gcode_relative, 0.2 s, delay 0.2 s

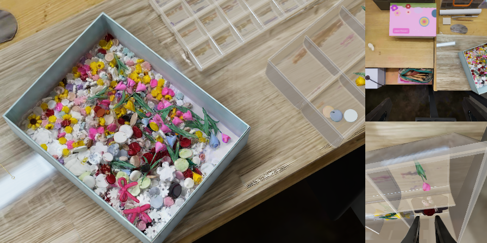R 246 -333 38, -23 -1 -97, 0 -100 1, 22. L 273 278 312, 46 2 -89, 2 -100 -1, 95. Camera 58 74 844, 27 -15 -95, -50 -87 0

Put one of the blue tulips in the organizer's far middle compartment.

T1 G91 G1 X-0.4 Y0.0 Z-0.2 A0.0 B0.0 C0.0 S21.0
